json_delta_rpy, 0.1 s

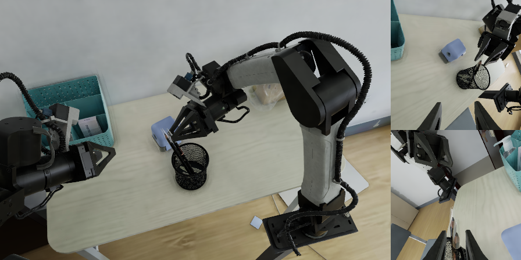R 251 -37 135, -36 92 -14, 78 21 -58, 24. L 205 120 189, 45 -66 -60, -33 -75 58, 40. Camera -122 2 740, 52 -13 -84, -23 -97 0

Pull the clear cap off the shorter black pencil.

{"right": {"position": {"x": -0.7, "y": 0.1, "z": -0.1}}}
